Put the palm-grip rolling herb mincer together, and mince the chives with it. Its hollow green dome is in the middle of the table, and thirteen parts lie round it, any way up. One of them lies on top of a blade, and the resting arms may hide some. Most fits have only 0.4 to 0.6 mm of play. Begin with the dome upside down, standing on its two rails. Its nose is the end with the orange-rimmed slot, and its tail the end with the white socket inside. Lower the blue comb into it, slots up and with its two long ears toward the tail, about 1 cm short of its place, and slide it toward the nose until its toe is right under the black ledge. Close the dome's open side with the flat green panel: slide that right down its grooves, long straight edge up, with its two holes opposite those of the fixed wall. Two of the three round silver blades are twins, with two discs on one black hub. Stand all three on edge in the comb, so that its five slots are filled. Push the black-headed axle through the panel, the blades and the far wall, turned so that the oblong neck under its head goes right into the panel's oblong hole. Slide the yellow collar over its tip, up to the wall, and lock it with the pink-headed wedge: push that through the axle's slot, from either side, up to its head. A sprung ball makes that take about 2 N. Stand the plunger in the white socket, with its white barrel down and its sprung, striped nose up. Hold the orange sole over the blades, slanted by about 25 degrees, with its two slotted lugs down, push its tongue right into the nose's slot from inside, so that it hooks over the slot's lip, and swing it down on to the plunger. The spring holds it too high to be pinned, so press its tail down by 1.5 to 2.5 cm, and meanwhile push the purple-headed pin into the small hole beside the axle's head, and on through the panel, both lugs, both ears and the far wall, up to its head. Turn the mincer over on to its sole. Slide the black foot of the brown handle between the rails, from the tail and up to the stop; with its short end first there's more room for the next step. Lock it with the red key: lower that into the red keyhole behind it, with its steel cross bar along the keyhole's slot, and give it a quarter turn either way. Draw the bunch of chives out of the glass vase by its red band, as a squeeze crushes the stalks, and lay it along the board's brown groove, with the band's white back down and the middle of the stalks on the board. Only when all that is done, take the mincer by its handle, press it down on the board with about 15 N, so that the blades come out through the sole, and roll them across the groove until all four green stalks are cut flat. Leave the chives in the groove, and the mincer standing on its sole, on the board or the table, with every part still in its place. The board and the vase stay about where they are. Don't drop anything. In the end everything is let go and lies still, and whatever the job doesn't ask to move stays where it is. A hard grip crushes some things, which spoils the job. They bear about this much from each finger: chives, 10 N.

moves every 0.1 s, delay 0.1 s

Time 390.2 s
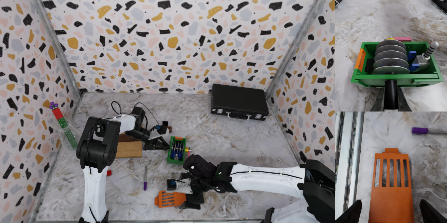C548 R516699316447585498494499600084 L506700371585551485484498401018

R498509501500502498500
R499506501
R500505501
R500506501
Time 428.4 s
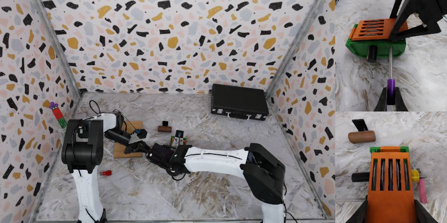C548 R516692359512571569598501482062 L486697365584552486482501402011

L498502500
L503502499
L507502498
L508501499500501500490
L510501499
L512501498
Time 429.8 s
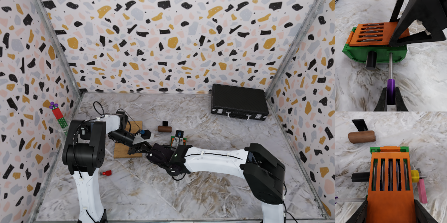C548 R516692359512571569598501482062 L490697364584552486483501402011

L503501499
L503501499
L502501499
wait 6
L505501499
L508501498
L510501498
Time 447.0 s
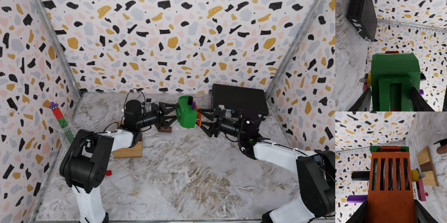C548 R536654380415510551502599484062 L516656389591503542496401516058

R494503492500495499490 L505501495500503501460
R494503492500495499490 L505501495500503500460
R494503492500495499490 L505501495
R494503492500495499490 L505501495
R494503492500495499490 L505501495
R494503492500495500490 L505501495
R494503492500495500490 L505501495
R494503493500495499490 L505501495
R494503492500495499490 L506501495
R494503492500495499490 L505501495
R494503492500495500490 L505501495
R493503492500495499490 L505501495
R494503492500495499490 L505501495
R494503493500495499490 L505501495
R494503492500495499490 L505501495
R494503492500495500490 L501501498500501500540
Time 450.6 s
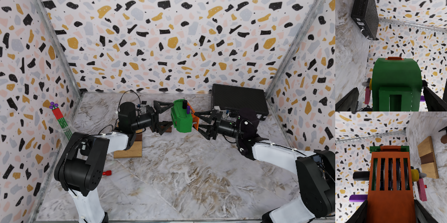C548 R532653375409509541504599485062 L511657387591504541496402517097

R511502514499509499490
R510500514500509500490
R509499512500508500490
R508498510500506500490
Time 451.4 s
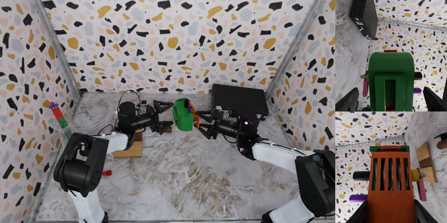C548 R534655378412510547503599485062 L511656386591503541496401517097

R499498498
R499498498
R499498498
R499498498
R499498498
R499498498
R499498499
R499498499
R500497499
R500497499 L506501501500502500500
R500497499 L511501501500505500500
R499497499 L512501501500505500500
R499497499 L514500503500505500500
R500497500 L515500504500504500500
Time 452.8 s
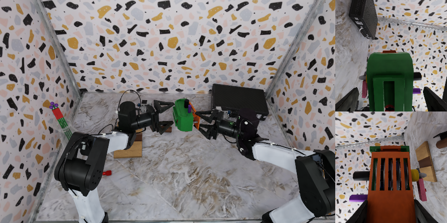C548 R534655378412511547503599484062 L511656387592503540496401516097

R500497500 L517501504500503500500
R500497500 L515502504
R500497500 L514502505
L514501506
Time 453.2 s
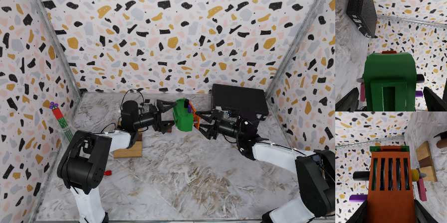C548 R534655378412511546503599484062 L514656387593503538496401516097

L515501507
L514502506
L510503506
L507503506
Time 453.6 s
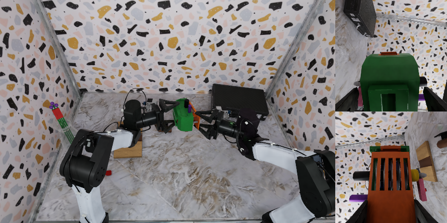C548 R534654377412510546503599484062 L516656387593502537497401515097

L506502506
L506502505
L506503505
L505503503
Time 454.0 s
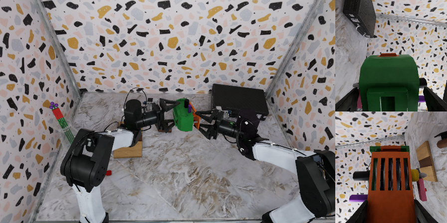C548 R534654377412510546503599484062 L517656388593502537496401515097

L504504501
L502502501
hold
hold
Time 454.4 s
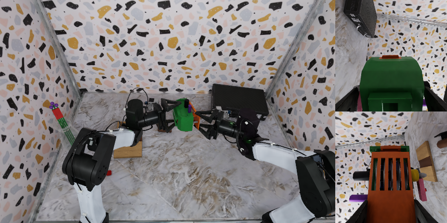C548 R534654377412510546503599484062 L518657389593503537497401516097

hold
hold
L500500500500500500460
L500500500500500500460
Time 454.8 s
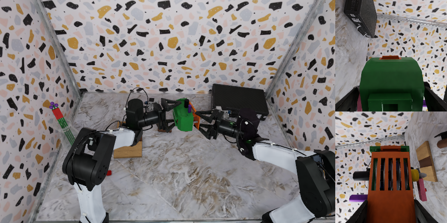C548 R534654378412510546503599484062 L518657389593503537497401516079

L500500500500500500460
L500501499500501500460
L500501499500501500460
L500501499500500500460
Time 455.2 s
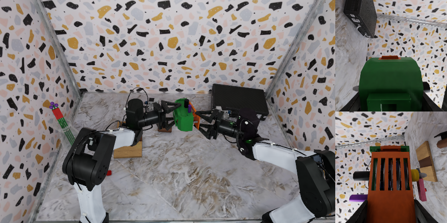C548 R534654378412511546503599484062 L518656389593503537497401516074

hold
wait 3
R500500503501500500526
R500500505501499500526
R499501505501499500523
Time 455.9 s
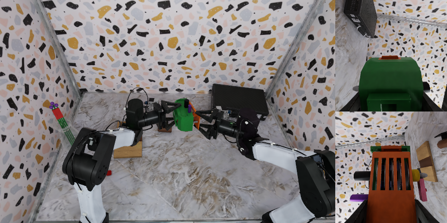C548 R534652378412508547502599487086 L518657389593504538497402518074

R500511502 L500497498
R500512502497500499500 L500498498
R500512502497500499500 L500498498
R500512502497500499500 L500498498
R500512502497500499500 L500498498
R500512502497500499500 L500498498
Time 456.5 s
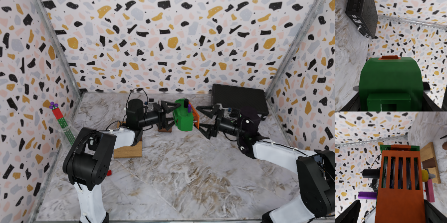C548 R534652378412508546502599487087 L518657390592504538497402518074

R500511502497500499500 L500498498
R500510502497501499500 L500497498
R500508501 L501496498
R501507501 L501495499
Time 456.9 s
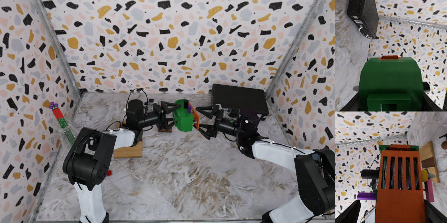C548 R533653378411508545502599487087 L518658389592504538497402517074

R501507501 L501495499
R501506501 L501495499
R501506501 L501495499
R501506501 L501495499
R501506501 L501495499
R501506501 L501495499
R501506501 L500495499
R501506501 L501496499
R501505501 L500496499
R501505501 L500496499
R501505500 L500496499
R501505500 L500496499
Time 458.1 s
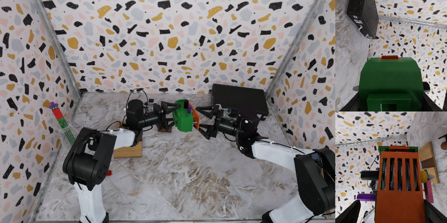C548 R534653379412508546502599486087 L518658389592504538497402517074

R500504499 L500496500
R500504498 L500496501
R500504498 L500496502
R500504498 L499496502
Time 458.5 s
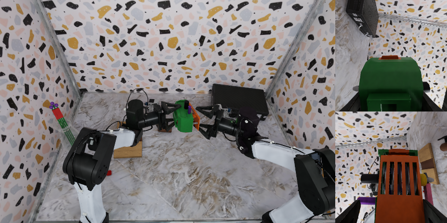C548 R534653379412509547502599486087 L518658389593504536498402517074

R499504497 L499496502
R499504497 L499496502
R500504498 L499496502
R500504498 L499496502
R510503493 L505499508498497503490
R519502488 L510501514495495506490
R531499482 L518507520489491516490
R536491477 L522514524484488524490
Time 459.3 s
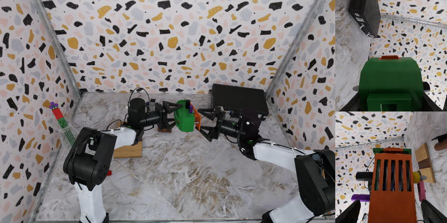C548 R538656378413511548503599483087 L520658390593508537500402521074

R537492481506500493500 L516524514480487534490
R535498487508503486500 L507535500477488541490
R526511496511506474500 L494554484476490546490
R519522503511509466500 L483567471477494547490
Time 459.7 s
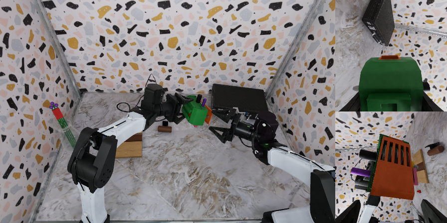C548 R550653375416513553508599489087 L529656394583536543523408533074

R519527505511509458500 L474577463478498547490
R522526505512508453500 L469580459479501546490
R527524498511503450500 L466575459482504545490
R530524492509500448500 L464569457484506543490
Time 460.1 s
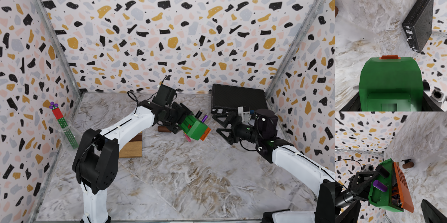C548 R556660376431536562544590497087 L526671385559572535555431547074

R532523485506496448500 L461560456485509542490
R533522478503493448500 L458554455485511542490
R535517473501490449500 L454546455485513542490
R537514470499487450500 L450541454485514542490
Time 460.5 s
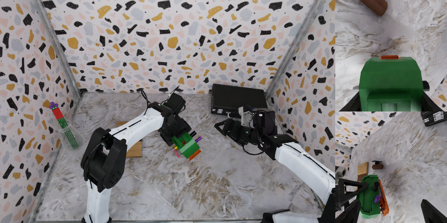C548 R564667373452561563580559504087 L519685374532592523579460547074

R538509467497485452500 L452533457485513537490
R538507464495483454500 L455527462486511533490
R532503467495485462500 L463520472488508525490
R527501472495487469500 L470516479490505519490
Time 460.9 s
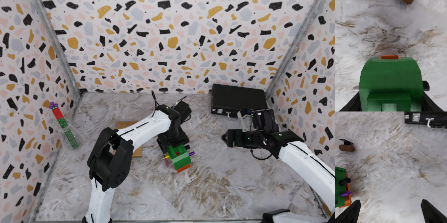C548 R574671365475578557597520515087 L512691365510598515591485540074

R518498481496491480500 L474514483491503515490
R511496488497494488500 L477513484491502513490
R505493492499497494500 L478513484491502513490
R503492495500498496500 L478513484491502513490
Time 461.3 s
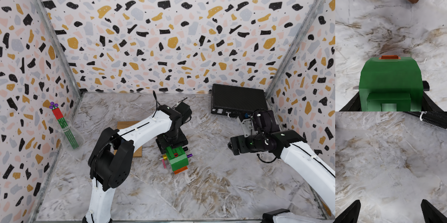C548 R579672360486585552597501523087 L511691365506599515592489538074

R501491496 L479512484491502512490
R500491497 L482509484492501509490
R500492498 L486504487494500506490
R500495498 L490501490495500504490
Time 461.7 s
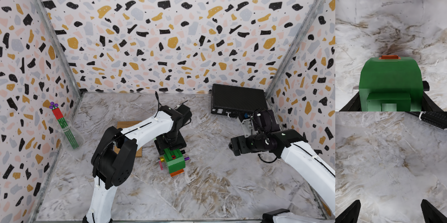C548 R579671360488585552597499525087 L508694363499599510593497537074

R500498499 L493501492497500503490
L495501494
L498500497
L499500498
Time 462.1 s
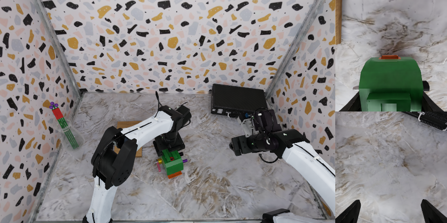C548 R580670359488585552597498525087 L506694361497600508593500536074

L499500499
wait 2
L499505499
L499508499
L499510499499500501490
L500510501
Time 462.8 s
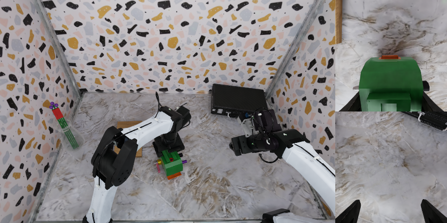C548 R580670359488585552597498525087 L505695360496600507593501536074

L502508502
L501511502
L501514501
L500514501
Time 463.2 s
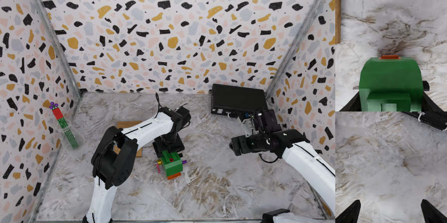C548 R580670359488585552597498525087 L506696360496600507593501536074

L501511501
L501509502
L501508501
L500508501
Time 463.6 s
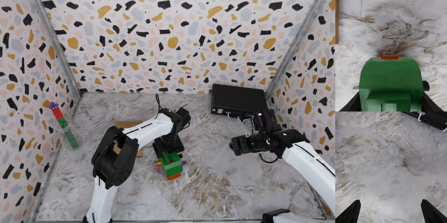C548 R580670359488585552597498525087 L506697361496600507593501536074

L500508500
L500507500
L500504500
hold
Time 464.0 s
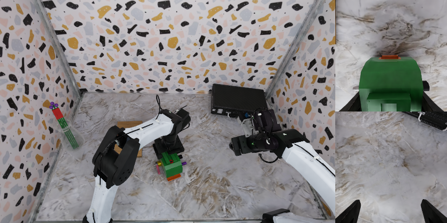C548 R580670359488585552597498525087 L506699361496600507593502536074

hold
L500501501500500500524
L500501501500500500524
L501501501500500500522
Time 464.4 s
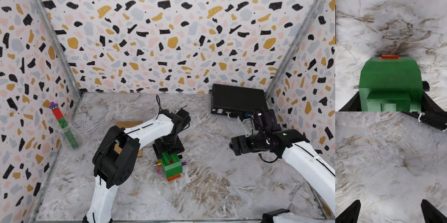C548 R579670359488585552597498525087 L506699361496600507593502536085

L500501500
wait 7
L501490499
L502479498
L502465497
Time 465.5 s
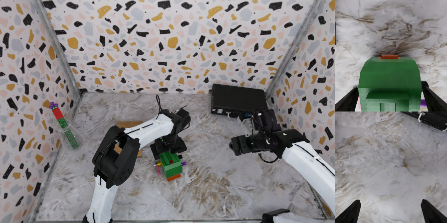C548 R579670359488585552597498525087 L506698361496600507593501536097

L502456495
L500463510506505499500
L497472526512511499500
L494486542518516499500
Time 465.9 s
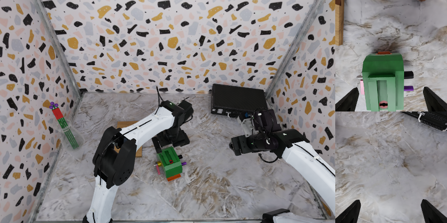C548 R579670359488585552597498525087 L508688364498599510594499534097

L496491557524520498500
L495497567529521499500
L494502569531521501500
L495504567533520502500
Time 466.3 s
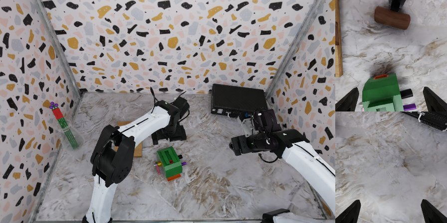C548 R579670359488585552597498525087 L506691377500596527599495516097

L495503568535519503500
L495497559532515503500
L496489551529512502500
L500481539522508500500
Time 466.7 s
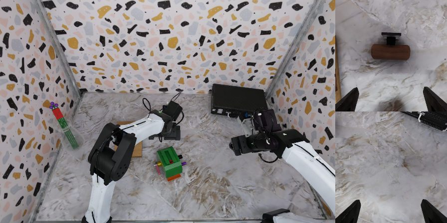C548 R579670359488585552597498525087 L502700392503587550600499495097

L502480526516504499500
L502480518511502498500
L500483512508500498500
L499485509507500498500
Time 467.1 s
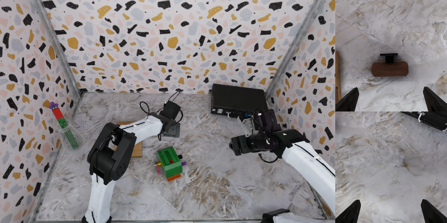C548 R579670359488585552597498525087 L503698396505582557600501491097

L499486508506499498500
L499487506505499498500
L499488505504499498500
L499490503503500498500
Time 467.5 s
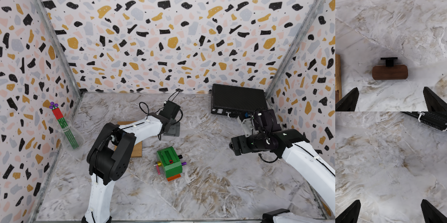C548 R579670359488585552597498525087 L503696398506580560600500491097

L499496501
hold
L501503499
L501503499
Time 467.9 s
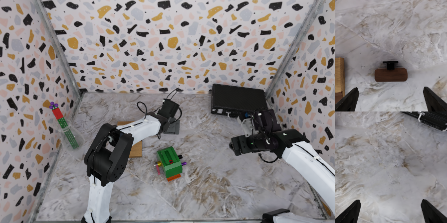C548 R579670359488585552597498525087 L503694399506578562600499491097

L501503499
L501502499
L501502499
L501502499
L501502499
L501502499
L501503499
L501510501
L501518503498499501500
L501528506
L501535508
L501534508
L500524507
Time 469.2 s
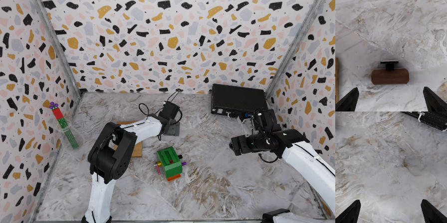C548 R579670359488585552597498525087 L503701400505580560600500491097

L500518508
L500518508
L500520508
L500521507
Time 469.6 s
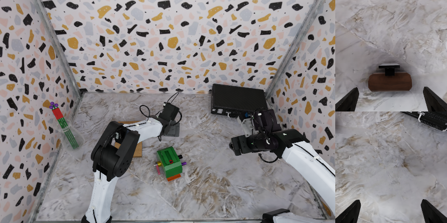C548 R579670359488585552597498525087 L503703402506579561600499492097

L501516507
L501513508
L502512509
L502512511
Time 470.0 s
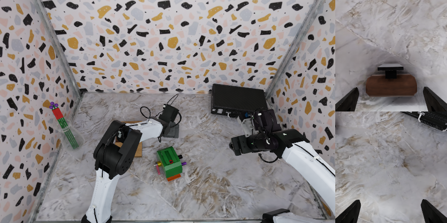C548 R579670359488585552597498525087 L503707402505580560600500492097

L503510510
L503506509
L503503507
L503503507
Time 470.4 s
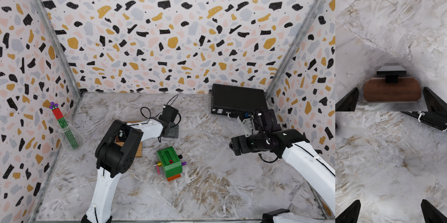C548 R579670359488585552597498525087 L503709403505580560600500492097

L503503507
L503504506
L502504505
L501503502
L500502501
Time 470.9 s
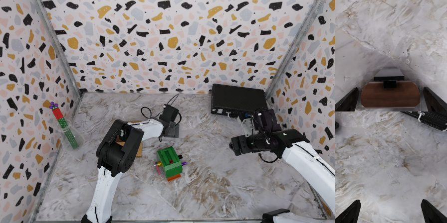C548 R579670359488585552597498525087 L503710404505579561600500492097

hold
hold
hold
hold
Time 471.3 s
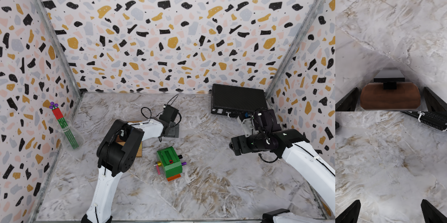C548 R579670359488585552597498525087 L503710405505579561600500492097

L500500500500500500460
L500500500500499501460
L500500500500499501460
L500500500500499501460
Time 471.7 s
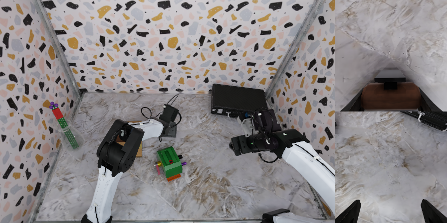C548 R579670359488585552597498525087 L504710405505579561600500492071

L499500499500499501460
L499500498500499501460
hold
hold
hold
